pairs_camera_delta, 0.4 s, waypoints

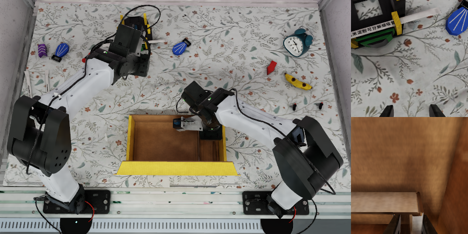R 110 44 879, 5 30 95, 2 -95 30, 25. L -117 -178 876, 18 -21 96, 97 21 -13, 36. Camera 867, 1 -31 -95

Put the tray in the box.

R: position x=-2 y=+0 z=-3 rotation rx=+0.5 ry=-0.2 rz=+0.0 grip=+1 | L: position x=+0 y=+0 z=+0 rotation rx=+0.0 ry=-0.1 rz=-0.1 grip=-1
